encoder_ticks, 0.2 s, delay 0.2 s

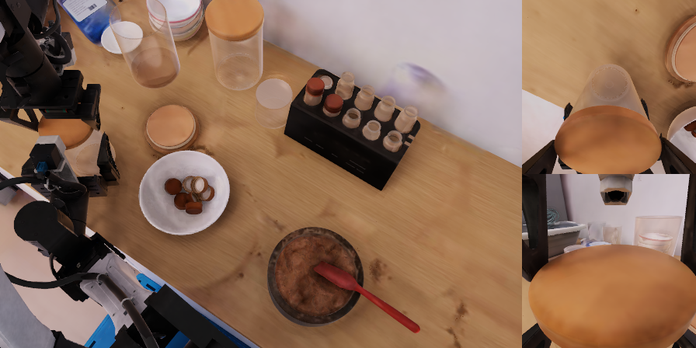R joints 71 164 122 43 48 0, 341 377 72, 92 39 2, 39 -92 -2, 91. L joints 22 115 106 -83 0 2, 346 374 130, -4 0 -100, 35 -94 -1, 91. Camera 114 -34 703, 40 14 -91, 33 -94 0
2857,3916,3440,2539,2598,2043,91,2297,3360,3256,1100,2044,2073,91

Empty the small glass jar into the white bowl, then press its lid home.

2874,3753,3142,2650,2542,2046,92,2299,3319,3354,1057,2052,2074,92
